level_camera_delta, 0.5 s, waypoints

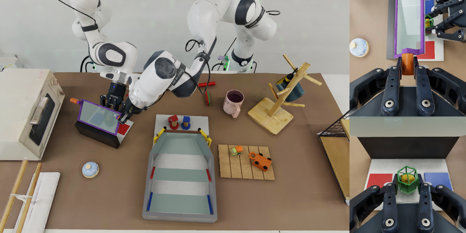R -291 842 584, -30 62 -73, -92 1 39, 36. L -199 736 504, -52 85 5, 38 17 91, 20. Camera 886, 1 82 58, 100 -1 0

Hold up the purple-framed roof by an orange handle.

R496502495500499500464 L500499500500500501480
